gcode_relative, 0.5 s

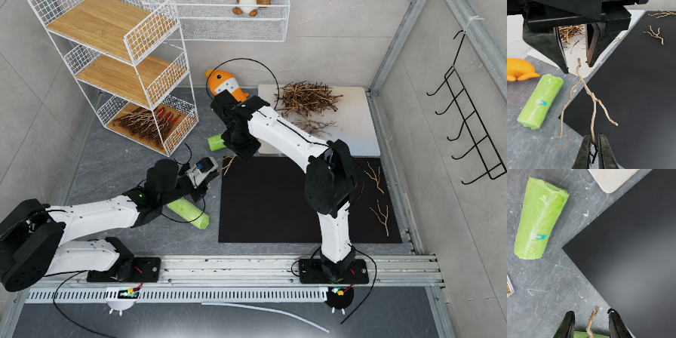R 330 -21 148, 24 9 -97, -62 -75 -22, 27. L 255 52 137, 59 -71 -39, -80 -55 -23, 6. Camera -173 -47 891, 51 -2 -86, 0 -100 3

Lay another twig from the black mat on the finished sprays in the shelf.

T1 G91 G1 X-9.9 Y-70.6 Z-20.5 A-5.5 B3.0 C34.2 S38.3
T2 G91 G1 X-10.7 Y120.2 Z-4.5 A-2.0 B3.0 C9.7 S0.0
